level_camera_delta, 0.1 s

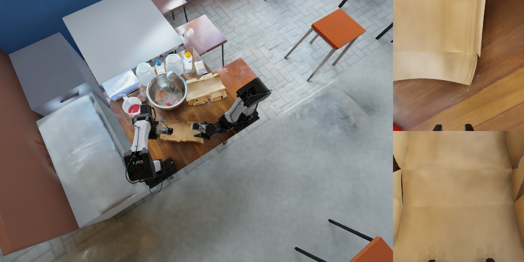R 0 1112 345, -78 63 5, 7 1 100, 41. L -235 1049 316, 6 100 3, -7 3 -100, 19. Camera 1128, 0 95 30, 100 0 0

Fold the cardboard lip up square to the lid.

R505507502501499497499 L498492521513501495499
